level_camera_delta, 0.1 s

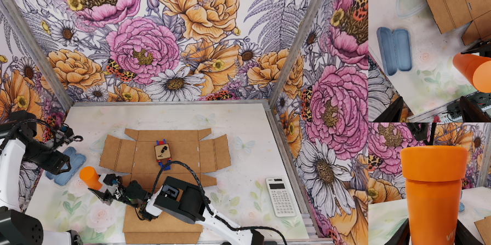R -347 789 345, -93 -16 32, 32 1 95, 53. L -438 672 364, 7 98 19, 89 2 -45, 72. Camera 897, 0 77 63, 100 0 0

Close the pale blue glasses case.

R502503506501505498459 L475499521504500498494
